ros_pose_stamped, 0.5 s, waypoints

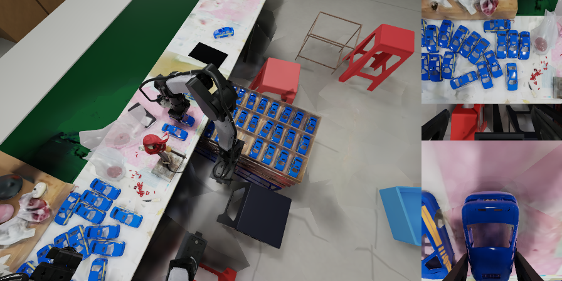R 297 -333 262, -1 1 -100, -1 -100 -1, 50. L 272 270 549, 48 -1 -88, 0 -100 1, 92. Camera 0 0 1026, 14 -33 -93, -92 -39 0
right_pose: {position: {x: 0.2966, y: -0.3327, z: 0.2621}, orientation: {x: -1.000, y: 0.007, z: 0.006, w: 0.003}}
right_gripper: {position: 0.0502}
left_pose: {position: {x: 0.2721, y: 0.2696, z: 0.5485}, orientation: {x: 0.969, y: -0.001, z: 0.247, w: 0.004}}
left_gripper: {position: 0.0918}

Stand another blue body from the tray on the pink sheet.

right_pose: {position: {x: 0.2972, y: -0.3289, z: 0.2625}, orientation: {x: -1.000, y: 0.006, z: 0.004, w: 0.005}}
right_gripper: {position: 0.0318}
left_pose: {position: {x: 0.2722, y: 0.2696, z: 0.5487}, orientation: {x: 0.969, y: -0.002, z: 0.248, w: 0.004}}
